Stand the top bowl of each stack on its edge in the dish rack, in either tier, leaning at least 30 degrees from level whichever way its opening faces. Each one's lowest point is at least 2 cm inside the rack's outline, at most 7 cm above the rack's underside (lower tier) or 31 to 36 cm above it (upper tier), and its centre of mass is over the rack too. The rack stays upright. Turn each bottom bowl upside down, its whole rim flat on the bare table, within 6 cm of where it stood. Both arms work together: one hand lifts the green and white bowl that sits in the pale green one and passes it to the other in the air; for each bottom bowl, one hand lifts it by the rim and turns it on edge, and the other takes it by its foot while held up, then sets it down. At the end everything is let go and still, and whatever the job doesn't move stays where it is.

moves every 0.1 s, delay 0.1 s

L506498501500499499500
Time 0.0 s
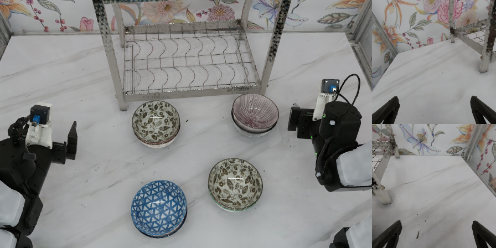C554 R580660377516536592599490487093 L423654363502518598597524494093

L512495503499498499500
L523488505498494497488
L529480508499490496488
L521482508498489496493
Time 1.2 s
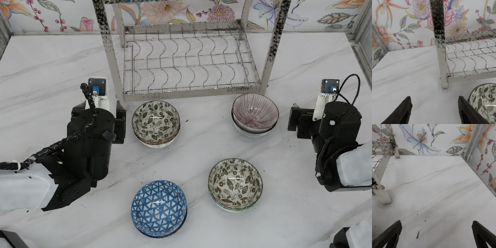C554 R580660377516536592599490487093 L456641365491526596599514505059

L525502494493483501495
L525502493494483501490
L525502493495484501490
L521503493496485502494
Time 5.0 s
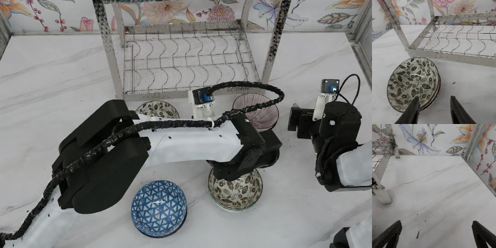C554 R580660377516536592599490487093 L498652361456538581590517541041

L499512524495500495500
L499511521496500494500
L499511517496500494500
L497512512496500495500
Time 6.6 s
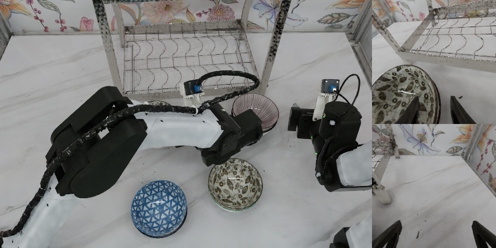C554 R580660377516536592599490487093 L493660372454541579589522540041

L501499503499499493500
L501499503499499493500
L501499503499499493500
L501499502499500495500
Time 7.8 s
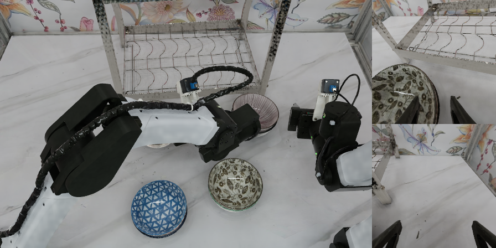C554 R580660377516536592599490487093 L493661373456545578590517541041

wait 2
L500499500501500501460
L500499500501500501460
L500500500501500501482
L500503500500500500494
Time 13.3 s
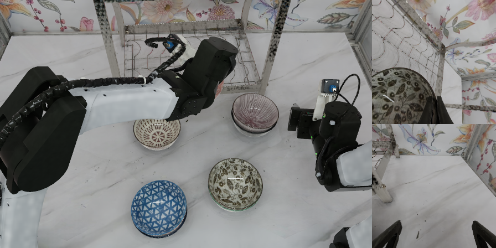C554 R580660377516536592599490487093 L515637396521539590558421520008

L523464536513512465493
L526465533513513465493
L526463534513514465493
L526461534514515465493
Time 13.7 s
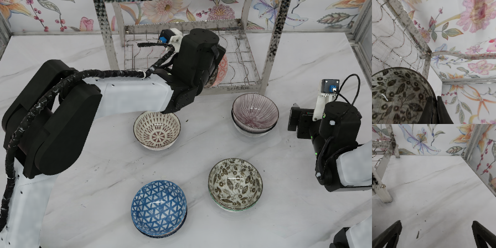C554 R580660377516536592599490487093 L517637408532526591537408514008

L523456537513516465493
L520447540514516465493
L514450531512514472493
L510452531511513474493
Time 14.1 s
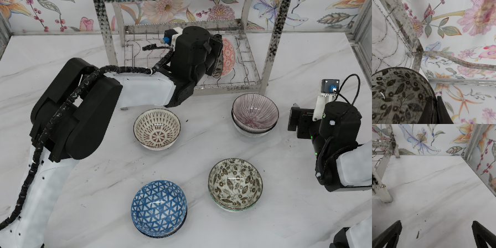C554 R580660377516536592599490487093 L521641422543515589514401510008

L509455531509514476493
L510459534508515477493
L507461522507513482493
L504461517506512485493
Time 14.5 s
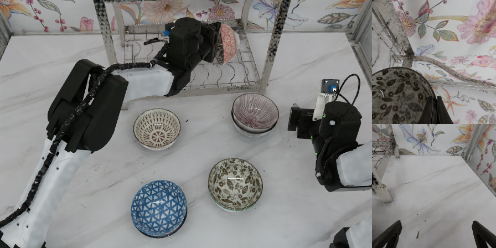C554 R580660377516536592599490487093 L522641434551507586497400509008

L504463514506512486493
L504465516506511487493
L502468514506510488494
L500470511505509490494
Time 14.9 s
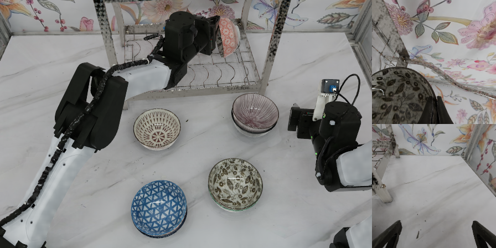C554 R580660377516536592599490487093 L522641440556503583488401511008

L501470508505509492494
L503471505505508493494
L503471504506508493494
L503471503506508493494
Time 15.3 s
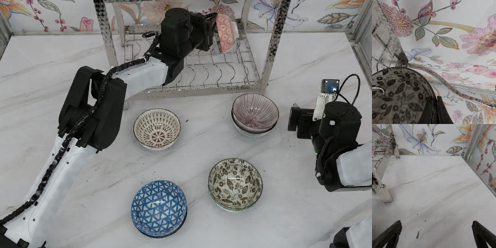C554 R580660377516536592599490487093 L521642444558502581484402514008

L503472503506508493494
L504471501506508493494
L505470498506507494494
L506468496507507495494
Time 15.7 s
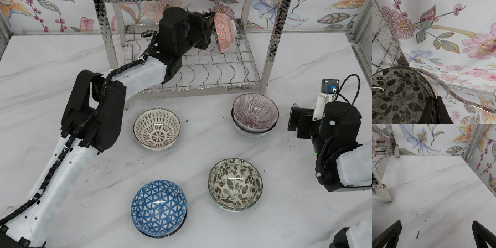C554 R580660377516536592599490487093 L520643447559502581482403515007

L506467495507507496494
L506467494507507496494
L506467494508507496494
L506467494508507495494
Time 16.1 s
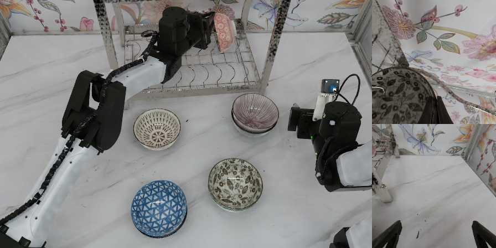C554 R580660377516536592599490487093 L520643447559502581482403516007

L506468494507506495494
L505469495507505496494
L503471497507503496494
L501474498506501496494
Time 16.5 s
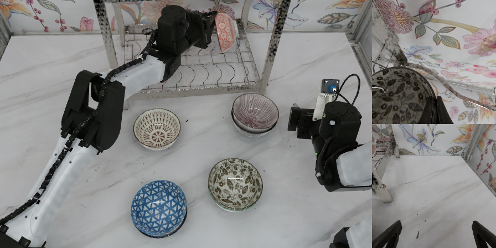C554 R580660377516536592599490487093 L522641446564501577482403516007

L499477500506499497494
L498482501504498498494
L498485501503498498494
L498487501503498499494
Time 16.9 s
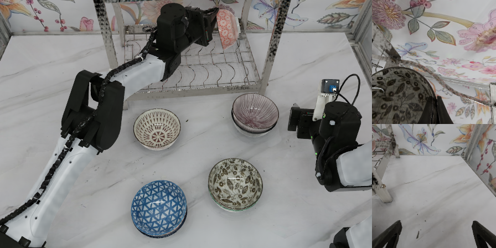C554 R580660377516536592599490487093 L522638446565497576480403514007

L498490501
L499491500
L499492500
L499493500
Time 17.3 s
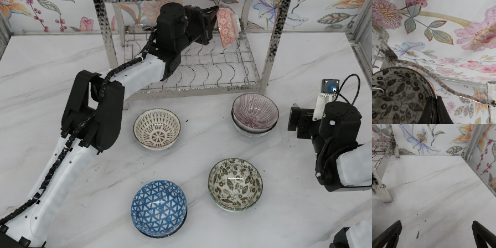C554 R580660377516536592599490487093 L522637446565496576479403512007

L499493500
L499494500
L500494499
L500494499
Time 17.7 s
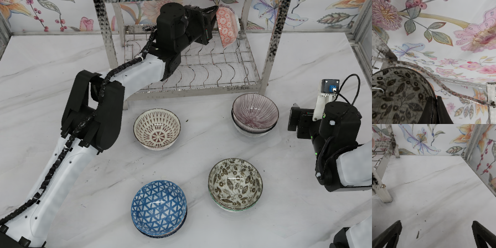C554 R580660377516536592599490487093 L522637446564496577479403512007

L500494499
L500495499
L500496499
hold
hold
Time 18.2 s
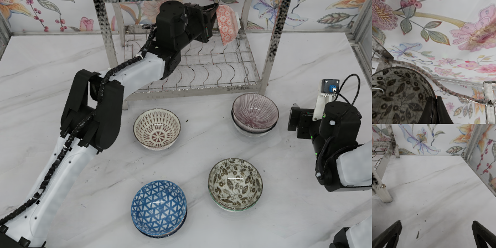C554 R580660377516536592599490487093 L522635446564494577479403511007

L500505500
L500506500
L500506500
L497506502499500499494
L494507504
L492512504501501497494
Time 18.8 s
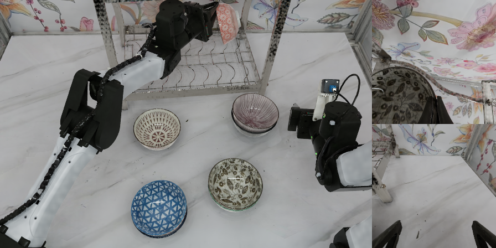C554 R580660377516536592599490487093 L522634446564494577478403510007

L490518504502501495494
L489525504500501496494
L490534505497501498494
L493540504495501500494
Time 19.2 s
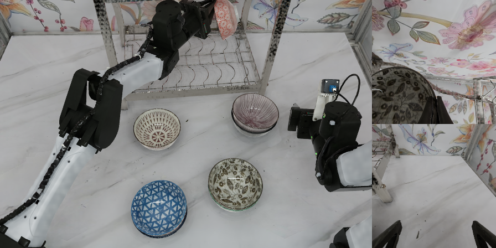C554 R580660377516536592599490487093 L520631446563487577475403505007

L496541503494501501494
L498541502494502501494
L498543503493502501494
L498543503493501501494
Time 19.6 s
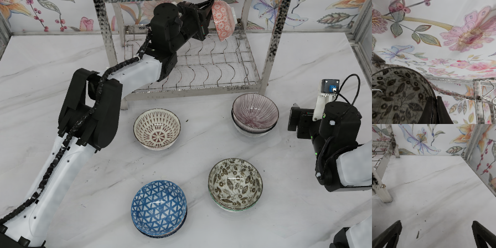C554 R580660377516536592599490487093 L519633447563487577474403504007

L497546504493501502494
L497547504492501502494
L497547504492501502494
L497547504492501502494
L497547504492501502494
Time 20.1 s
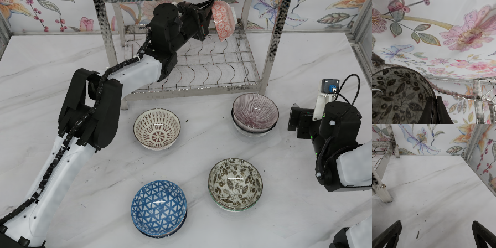C554 R580660377516536592599490487093 L519633447563486577474404504007

L497546504492501502494
L497546504493501502494
L497544504493501502494
L498538503494501502494
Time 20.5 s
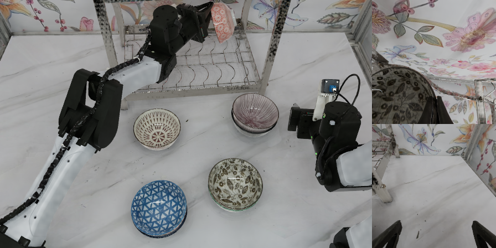C554 R580660377516536592599490487093 L518636447563488577474404506007

L500524501495501501494
L501505499
L504500498
L504500498
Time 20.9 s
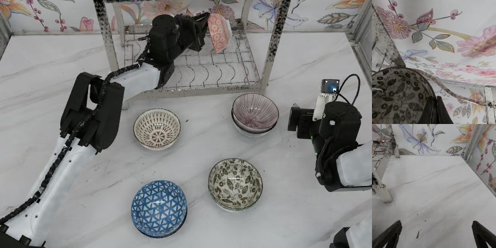C554 R580660377516536592599490487093 L517644448563491577475404510007

L504501498
L504501498
L503501499
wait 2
L502500500499500505494
L505500500499500508494
L507501501498500515494
L510501501497499521494
L509500500497500519494
L510500498498500520494
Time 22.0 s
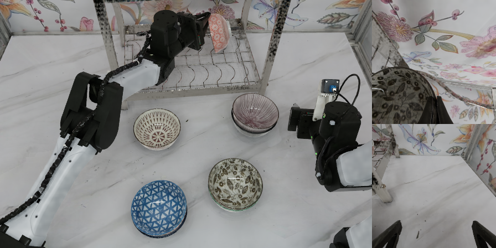C554 R580660377516536592599490487093 L517645449563498578484402511007

L512500497498500521494
L511500497498500519494
L511500497498500518494
L509502498500499517494
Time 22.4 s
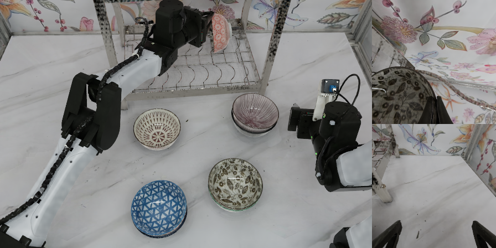C554 R580660377516536592599490487093 L520644449564511576500401514007

L505505500501499513494
L501505500501498509494
L498506501501497506494
L498505502501497505494
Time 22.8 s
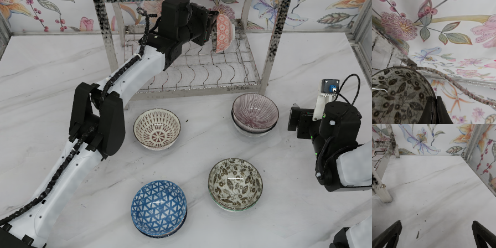C554 R580660377516536592599490487093 L522643448564516575509401514007

L498505502501497504494
L497505502501497504494
L498505502500498504494
L497505502500498503494
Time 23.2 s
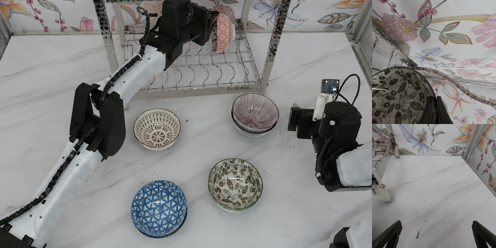C554 R580660377516536592599490487093 L523643448563517575510401514007

L497505502
L497505502499499501538
L498505502499499501538
L499504501499500500526
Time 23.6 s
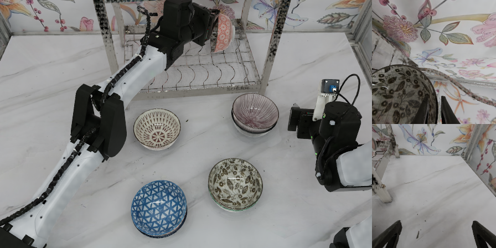C554 R580660377516536592599490487093 L522644448562519576513402514030

L501502500
hold
hold
L501498500
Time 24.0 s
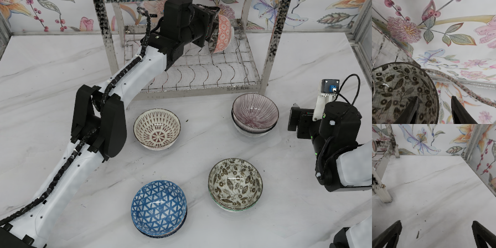C554 R580660377516536592599490487093 L522645448562520576513402515043

L501497500
L501497500
L501497500
L501498500
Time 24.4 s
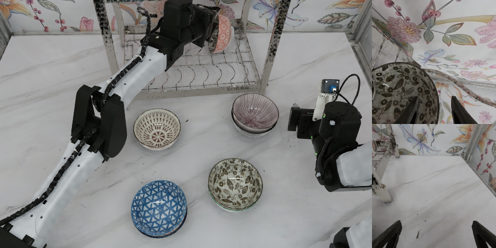C554 R580660377516536592599490487093 L522645448562519576513402514043

L501498500
L501498500
hold
L501498500
L501498500
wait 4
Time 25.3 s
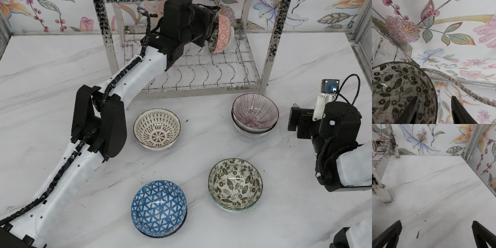C554 R580660377516536592599490487093 L522644448562519576512402514043

hold
R508500499500502500500 L497500500
R508500499 L496500498
R515500498500504500500 L491499497
R525500495500508500500 L484494491501500503500
R536500493500511500500 L480478486504500504500
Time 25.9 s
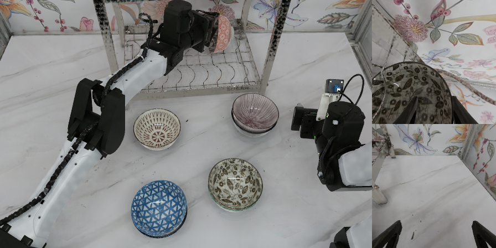C554 R584660376519536591598490483093 L522649447562520576513402515044

R536500493500511500500 L480477486504500505500
R534499493500510500500 L481478479507501510500
R531499493500509500500 L484475471511502515500
R521499495500507500500 L488472463514505518500
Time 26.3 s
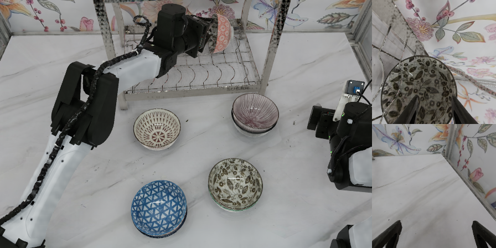C554 R596660374531536588595490471093 L517652441561526575520403517044

R510499498500503500500 L495462461519508519500
R502500500 L500461462521511518500
L506469460520514519500
L512479458518516520495
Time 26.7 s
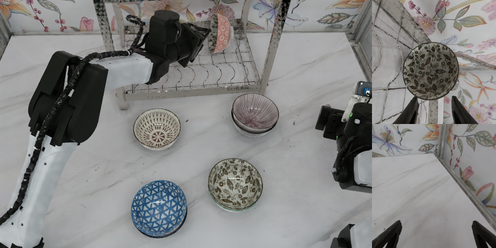C554 R600660373535536587594490466093 L514650430562530573538408505044

L514486458517517520495
L514488459516518520500
L515487459516518520500
L514485459516519520500
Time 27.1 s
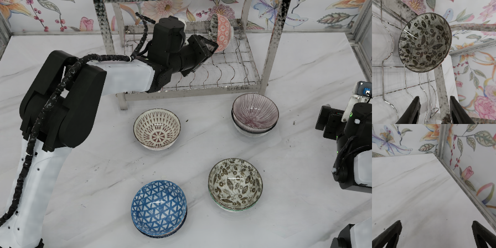C554 R600660373535536587594490466093 L519652419568533565554417487040

L513486457514519520500
L512488456513519521500
L511491456512518522500
L509493456511518522500
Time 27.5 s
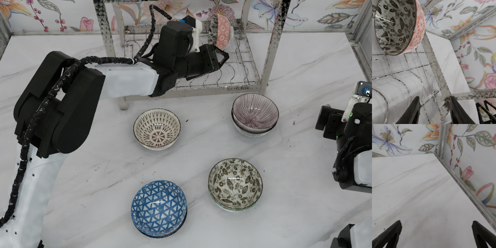C554 R600660373535536587594490466093 L525650409573538557563430466040

L508495456510518523500
L506495456510518523500
L505494456510518523500
L504493457510519523500
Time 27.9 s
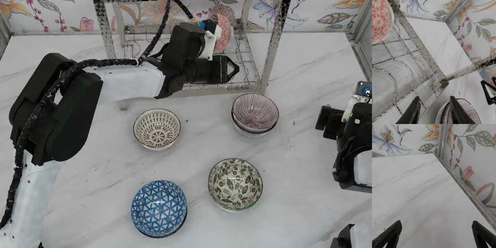C554 R600660373535536587594490466093 L530650398574546548567447448040

L503490458510518523500
L502488460510518523500
L502483462511518522500
L501480463512518521500
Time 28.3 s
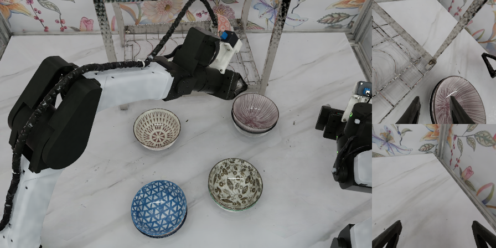C554 R600660373535536587594490466093 L534652386572558538564465432040

L499481463512517521500
L498484462512517522500
L497486462512517522500
L496487462512517523500
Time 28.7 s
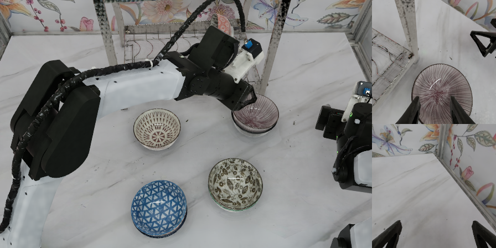C554 R600660373535536587594490466093 L538650376568567531554483418040

L494488463511517522500
L490487474509512517500
L488490477508511516500
L487492478507510516500
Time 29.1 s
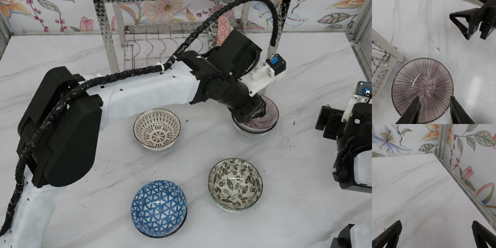C554 R600660373535536587594490466093 L542649367561575526541499409040

L489490478507510516500
L490490482505507512500
L490494483504507512500
L487499485504506513500
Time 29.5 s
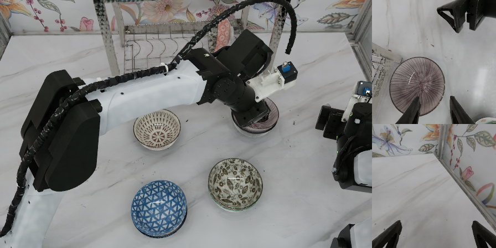C554 R600660373535536587594490466093 L542647362557578525532508406040

L487499486504506513500
L489501485504506513500
L489503486502506512500
L488505487502506512500
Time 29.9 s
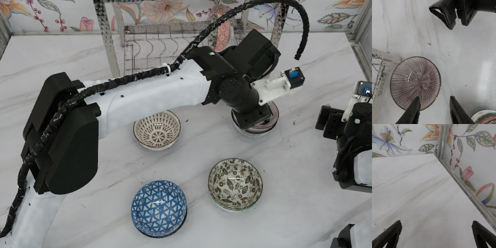C554 R600660374535536587594490466093 L543645360553581526526514404040

L488508488502505513500
L487511490501504512500
L487512491500502511500
L487511493499501509500
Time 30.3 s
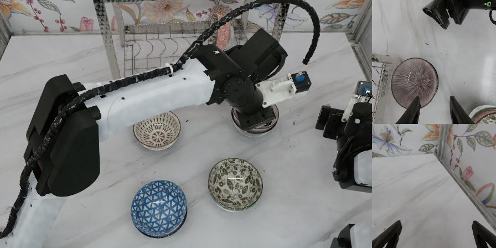C554 R600660374535535587594490466093 L543644358551582526520518404040

L487510495499500508500
L488509495499500507500
L489508495499500507500
L490507495499500506500
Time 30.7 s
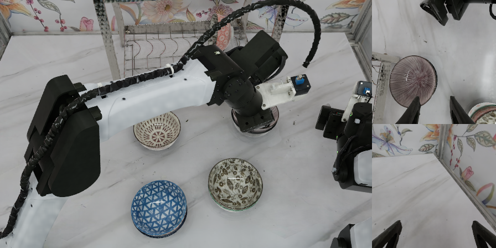C554 R600660374535535587594490466093 L542645357549583525519518404040

L493506496499500504500
L496503497
L498502498
L498501499
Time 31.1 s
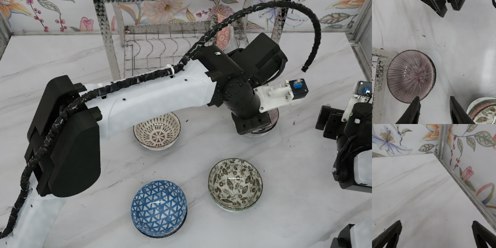C554 R600660374535535587594490466093 L540646356546585525518518403040

hold
hold
hold
hold
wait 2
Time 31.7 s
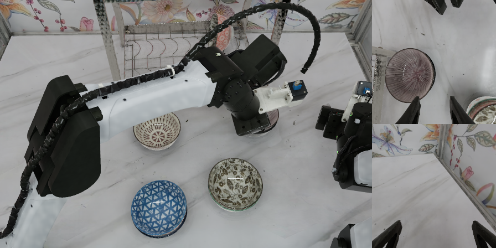C554 R600660374535535587594490466093 L540647356545586524518518403040

L501497500
L501497501
L501497500
L501497501
L501497501
L501497501
L501497501
L501497500
L502500502501501499500
L504502504501503498500
L508507508502505497500
L511513510503507497500
